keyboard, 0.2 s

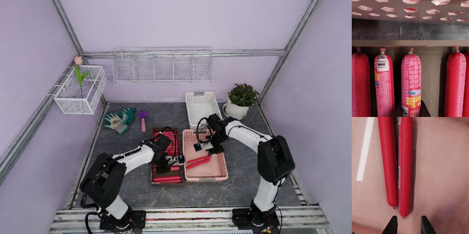R 181 813 418, -23 97 -8, -29 1 96, 28. L -39 847 339, 33 94 1, 7 -1 -100, 16. Camera 870, 0 77 64, 100 0 0

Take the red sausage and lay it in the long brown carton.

R> a1 f5 s1 x1 L> w4 x5
